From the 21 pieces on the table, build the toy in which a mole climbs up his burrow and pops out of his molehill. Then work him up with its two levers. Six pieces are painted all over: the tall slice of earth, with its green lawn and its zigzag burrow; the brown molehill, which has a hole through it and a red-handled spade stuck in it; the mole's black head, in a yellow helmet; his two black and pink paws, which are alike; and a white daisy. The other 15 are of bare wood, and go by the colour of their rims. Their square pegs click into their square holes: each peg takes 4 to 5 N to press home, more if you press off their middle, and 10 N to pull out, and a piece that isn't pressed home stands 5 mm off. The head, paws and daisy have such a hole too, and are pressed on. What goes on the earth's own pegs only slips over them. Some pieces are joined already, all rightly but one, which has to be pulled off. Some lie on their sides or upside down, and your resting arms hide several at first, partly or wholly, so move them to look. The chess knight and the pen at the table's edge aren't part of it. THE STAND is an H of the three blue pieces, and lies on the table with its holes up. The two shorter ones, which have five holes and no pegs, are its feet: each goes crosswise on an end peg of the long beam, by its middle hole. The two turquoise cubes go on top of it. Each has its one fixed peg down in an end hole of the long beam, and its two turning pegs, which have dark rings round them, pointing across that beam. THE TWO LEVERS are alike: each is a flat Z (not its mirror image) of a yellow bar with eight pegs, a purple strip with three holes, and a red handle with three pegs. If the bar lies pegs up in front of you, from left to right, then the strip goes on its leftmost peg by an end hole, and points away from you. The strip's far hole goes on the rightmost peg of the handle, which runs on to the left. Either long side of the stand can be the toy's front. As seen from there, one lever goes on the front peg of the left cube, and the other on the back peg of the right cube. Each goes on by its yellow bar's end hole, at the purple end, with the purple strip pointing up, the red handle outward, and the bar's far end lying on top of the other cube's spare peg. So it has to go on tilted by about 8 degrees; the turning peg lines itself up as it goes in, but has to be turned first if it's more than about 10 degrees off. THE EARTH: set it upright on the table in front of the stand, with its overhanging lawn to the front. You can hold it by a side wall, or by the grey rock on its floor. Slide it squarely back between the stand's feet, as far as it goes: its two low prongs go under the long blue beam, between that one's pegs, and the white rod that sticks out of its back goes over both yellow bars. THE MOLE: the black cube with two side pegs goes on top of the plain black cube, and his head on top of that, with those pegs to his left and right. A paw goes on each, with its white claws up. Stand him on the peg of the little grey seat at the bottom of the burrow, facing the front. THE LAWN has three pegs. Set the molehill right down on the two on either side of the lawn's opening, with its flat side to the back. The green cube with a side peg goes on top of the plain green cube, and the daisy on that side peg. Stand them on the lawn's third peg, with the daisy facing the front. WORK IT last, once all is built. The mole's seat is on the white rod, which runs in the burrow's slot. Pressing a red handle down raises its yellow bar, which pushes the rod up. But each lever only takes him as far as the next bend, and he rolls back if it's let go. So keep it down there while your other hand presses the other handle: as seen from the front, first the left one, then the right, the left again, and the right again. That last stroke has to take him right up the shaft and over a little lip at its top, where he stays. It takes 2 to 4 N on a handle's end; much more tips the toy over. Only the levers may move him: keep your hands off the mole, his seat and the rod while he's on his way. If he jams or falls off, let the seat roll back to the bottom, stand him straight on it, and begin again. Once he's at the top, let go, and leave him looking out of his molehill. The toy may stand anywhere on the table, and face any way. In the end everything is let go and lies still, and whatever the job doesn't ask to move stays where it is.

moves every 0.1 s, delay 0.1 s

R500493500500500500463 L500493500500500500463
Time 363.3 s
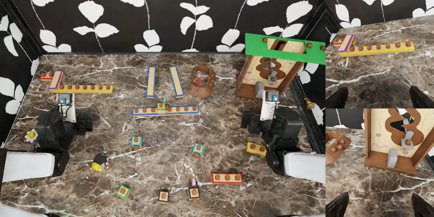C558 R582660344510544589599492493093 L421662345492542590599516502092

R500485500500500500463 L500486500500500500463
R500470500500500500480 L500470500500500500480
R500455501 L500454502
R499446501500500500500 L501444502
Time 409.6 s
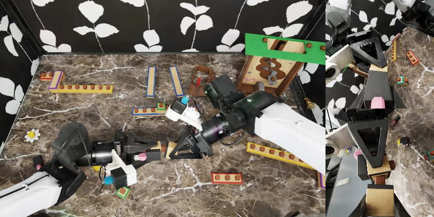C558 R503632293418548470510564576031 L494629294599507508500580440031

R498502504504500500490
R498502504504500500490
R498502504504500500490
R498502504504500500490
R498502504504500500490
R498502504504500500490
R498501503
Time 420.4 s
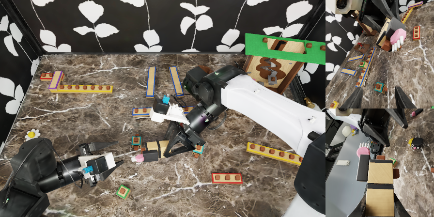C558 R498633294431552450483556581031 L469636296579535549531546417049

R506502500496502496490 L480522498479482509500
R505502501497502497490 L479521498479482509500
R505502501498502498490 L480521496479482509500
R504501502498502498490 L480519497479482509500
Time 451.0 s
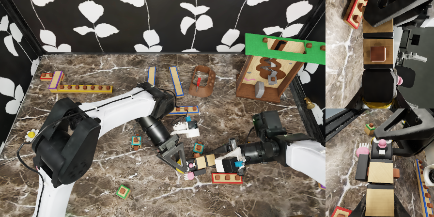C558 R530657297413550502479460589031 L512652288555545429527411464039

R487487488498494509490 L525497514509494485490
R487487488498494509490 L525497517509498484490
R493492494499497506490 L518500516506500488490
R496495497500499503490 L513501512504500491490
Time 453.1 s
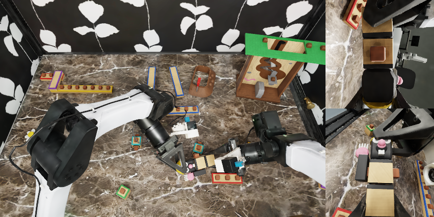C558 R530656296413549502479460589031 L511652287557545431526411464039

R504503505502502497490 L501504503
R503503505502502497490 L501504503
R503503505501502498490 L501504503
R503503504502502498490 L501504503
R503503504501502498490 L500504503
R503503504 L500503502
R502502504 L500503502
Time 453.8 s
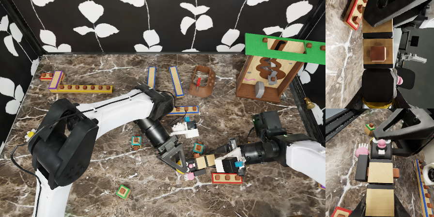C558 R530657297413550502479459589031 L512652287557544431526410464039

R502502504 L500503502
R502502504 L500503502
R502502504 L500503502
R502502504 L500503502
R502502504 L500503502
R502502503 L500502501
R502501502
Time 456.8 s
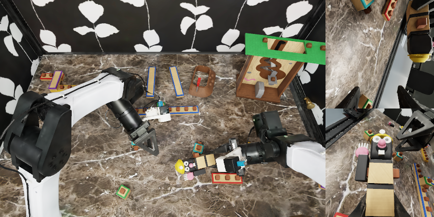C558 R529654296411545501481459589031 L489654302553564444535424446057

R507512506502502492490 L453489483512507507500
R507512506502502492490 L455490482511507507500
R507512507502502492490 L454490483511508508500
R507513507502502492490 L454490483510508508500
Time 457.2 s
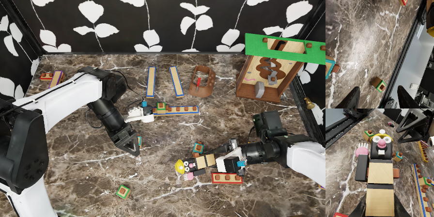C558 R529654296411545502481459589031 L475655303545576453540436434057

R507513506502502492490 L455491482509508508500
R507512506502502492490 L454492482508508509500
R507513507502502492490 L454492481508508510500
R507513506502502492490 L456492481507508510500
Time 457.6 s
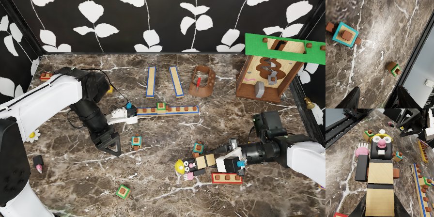C558 R529654296411545502481459589031 L460656305535586463544450425057

R507512507502502492490 L456493480506508511500
R507512506502502492490 L455493481506508511500
R507512507502502492490 L457494480505508511500
R507513507502502492490 L457494480504508512500
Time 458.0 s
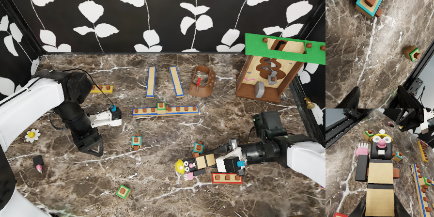C558 R529654296411545502481459589031 L446657306522594473548465420057

R507512507502502492490 L457494481503509513500
R507512507502502492490 L459495481503508512500
R507513507502502492490 L458495480502508513500
R507512507502502492490 L457495480501508514500
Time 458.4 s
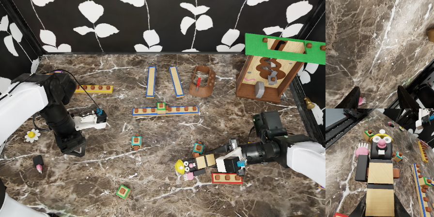C558 R529654296411545501481459589031 L431658306507598480551479417057

R507512507502502492490 L460495481500508513500
R507512507502502492490 L459496482499507514500
R507513507502502492490 L459496482498507514500
R507513507502502492490 L461496482498507514500
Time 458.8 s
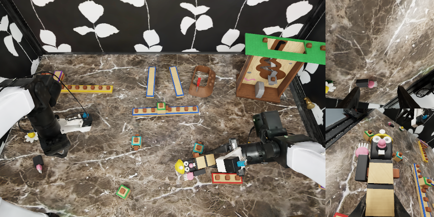C558 R529654296411545501481459589031 L416659306491598484552491415057

R507512506502502492490 L463496483497507513500
R507512507502502492490 L468496483497506512500
R507512506501502492490 L473495484496506511500
R507512506501502492490 L480496483496506508500
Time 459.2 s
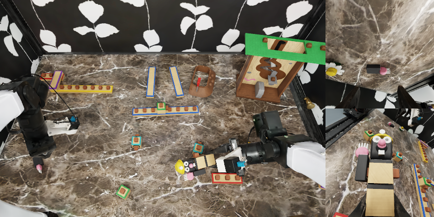C558 R529654296411545501481458589031 L403660307476596486552501415057

R507512506501502492490 L487499483495506506500
R507512507502503492490 L492502482495505503500
R507512507502503492490 L496504483495505501500
R507512507502503492490 L499504483495504500500
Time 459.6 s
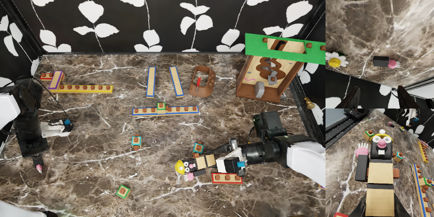C558 R529654296411545501481459589031 L396661307467594487551506414057

R507512507502503492490 L501504483495504500500
R507512507502503492490 L504503483494504499500
R507512507502503492490 L505504483494504498500
R507512507501502493490 L506505483494504497500
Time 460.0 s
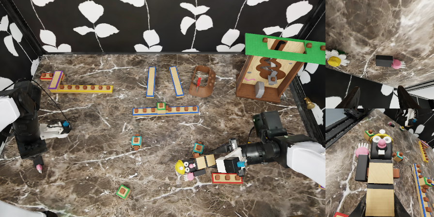C558 R529654296411546502480459589031 L393662307464593488551508414057

R506510506501502494490 L507507482493504496500
R504508504501501495490 L508505482493504496500
R503507504501501496490 L509503482493503496500
R503506503501501496490 L510501482493503496500
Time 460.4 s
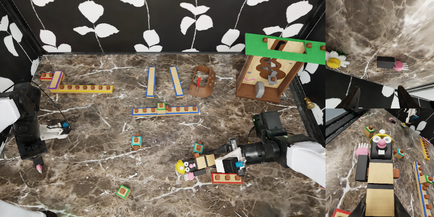C558 R530656296412548502480459589031 L393664307464593488550509414057

R503505503501501497490 L510500481493503496500
R503505503500501497490 L510500481493503496500
R502505503 L510500481493503496500
R502505502 L510500481493503496500
R502505503 L510500481493503496500
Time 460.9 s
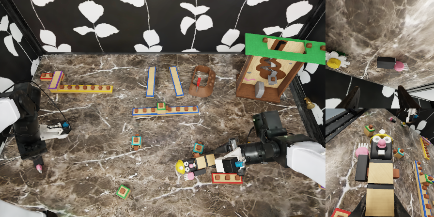C558 R530656297413548503480459589031 L393664307464593488550508414057

R503505503500501497490 L510499483494503496500
R503505503500501497490 L508497486495503497500
R503505503500501497490 L507496492497502498500
R502505502 L506497494
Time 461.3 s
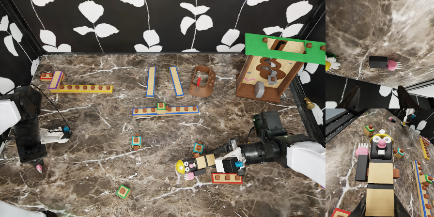C558 R530656297413548503480458589031 L393665303465592484549504413057

R502505502 L506497495
R502504502 L505497495
R502504502 L505497495
R502504502 L505497495
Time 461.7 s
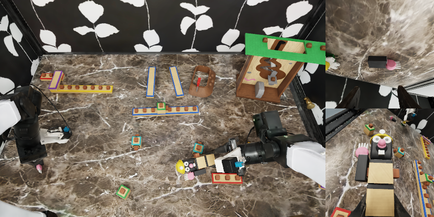C558 R530656297413549503480459589031 L393665303465592484549503413057

R501504502 L505497496
R501503502 L505497496
R501503502 L504498496
R502503502 L504498497
R502503502 L504498497
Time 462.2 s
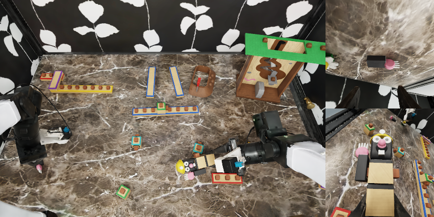C558 R530656297413549503480458589031 L393665303465592483549503413057

R502503502 L504498497
R501503502 L504498497
R501503502 L504498497
R501503502 L504498498
R502503502 L503498498
R502503502 L503499499
R501503502 L502499500
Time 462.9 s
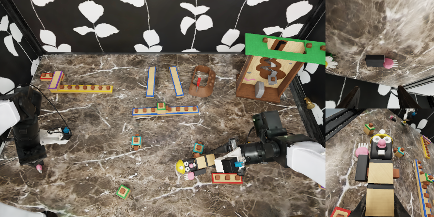C558 R530656297413550503480458589031 L394664302465592483549502413057

R501503501 L502500500
R501503501 L502500500
R501502502 L502499500
R501502501 L502500500
R501502501 L502500500
R501502501 L502500500
R501502501 L502500500
R501502501 L502499500
R501502501 L502499500
R500502501
R500502501
R501502501
R501502501 L501507499500501500533
R501502501 L500513498500502500533
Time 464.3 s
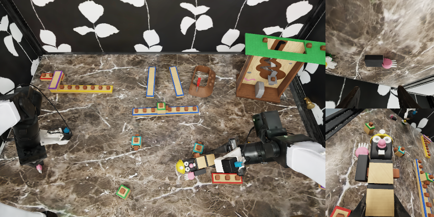C558 R530657297414550503479459589031 L394664302466592483549502413064

L499522498500503500518
L497524502501504501500
L495520506503503501500
L494519508503502501500
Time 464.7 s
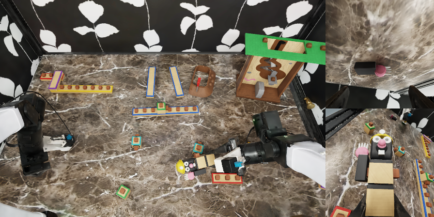C558 R530657297414550503479459589031 L395669299466592481546499411089

L494518508
L495518506
L495515505
L494514505
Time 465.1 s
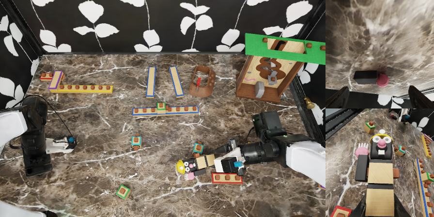C558 R530657297414551503479459589031 L395673299466593484544500410089

L494514504
L494515503
L494513502
L494512503
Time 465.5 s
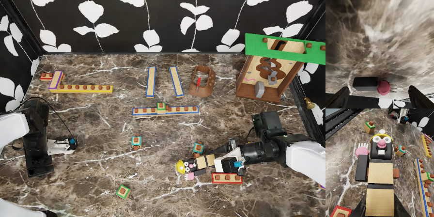C558 R531657297414551503479459589031 L395676300466593484543501410089

L494509503
L494508502
L495506501
L495506501
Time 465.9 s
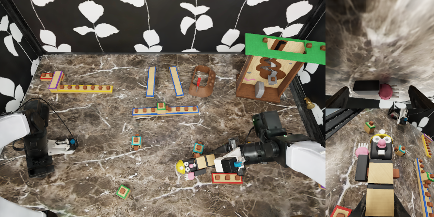C558 R531657297414551503479459589031 L394677300466593485543501410089

L496506501
L496506501
L496506501
L496506501
L496506501
L496505500
L497503500
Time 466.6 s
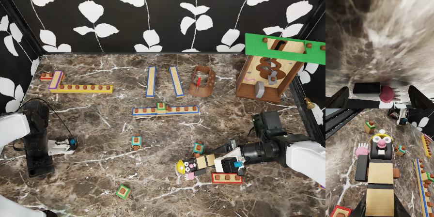C558 R531657297414551503479459589031 L394678300466593484544501410089

L498501501
hold
hold
hold
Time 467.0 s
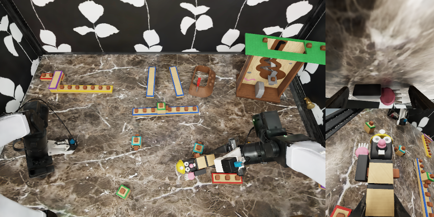C558 R531657297414551503479459589031 L393679300466593484544501410089

R495499502503498501490 L499500500500500500460
R491498503506497503490 L499500500500500500460
R482496506511495505490 L499500500500500500460
R474495506514493507490 L499500500500500500460
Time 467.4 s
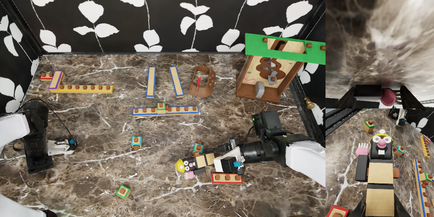C558 R530657298414550505479456587031 L393679300466593484544501410064

R466495506517492509490 L500499500500500500460
R463496507518491511490 L500499500500500500460
R460493510520491512490 L500491500
R458489514522491513490 L500482500
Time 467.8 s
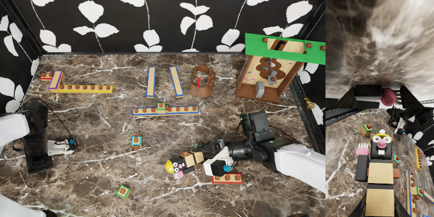C558 R520657300411545504474441577031 L393679300466593484544501410064

R458487513523490514490 L505469500500502500490
R459486513524491514490 L510456501502504500490
R470486510519493511490 L510459502503505500490
R472484510519494511490 L522464498502509498490
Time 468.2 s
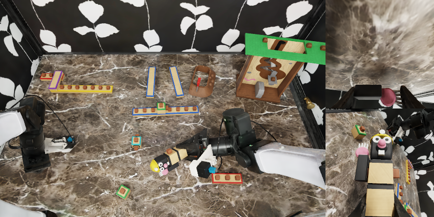C558 R508657304406535502473426561031 L394672300465593486543502410064

R473482511519494511490 L532470495501513497490
R471484511519493511490 L538471495501515496490
R471485509519493511490 L540469496503516495490
R471484508520492511490 L540470495504516495490
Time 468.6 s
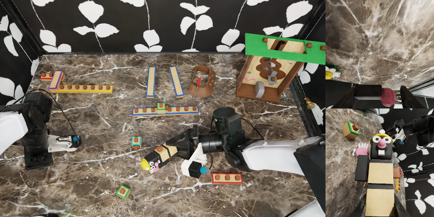C558 R501656307404528500476416548031 L402664300465594493531504405064

R472484507519492510490 L539471496504515495490
R473484506520492510490 L540471497504515495490
R475485504521492511490 L540471497504515495490
R477487502520492510490 L538473496504514495490
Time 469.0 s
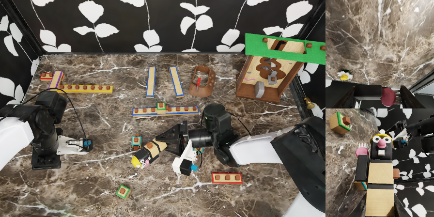C558 R493654310402521498480408533031 L414656300469595503513507401064

R479489500520491510490 L539473495505514495490
R480488500520491510490 L540473495505514495490
R482488499519492510490 L538474496505513495490
R484490497518492509490 L539474496506513494490
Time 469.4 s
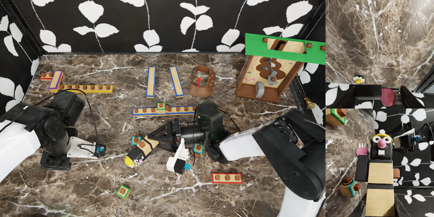C558 R486653312401514493485403516031 L427650299473596512494511401064

R486490496517492509490 L540474496506513494490
R489491496515493508490 L538476496506513494490
R491493496513494507490 L539475497506513494490
R493494495512495506490 L539476496506514493490
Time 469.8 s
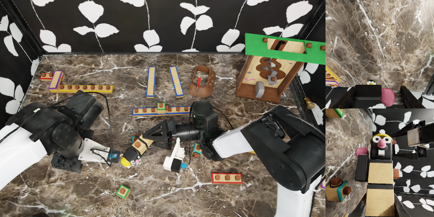C558 R483652312401509489490401503031 L439645298480596520478515404064

R493494494511495505490 L537476497506513494490
R494495494509496505490 L539477497506513493490
R495495495507497504490 L541477497505514493490
R496497495506498503490 L538480498505513494490
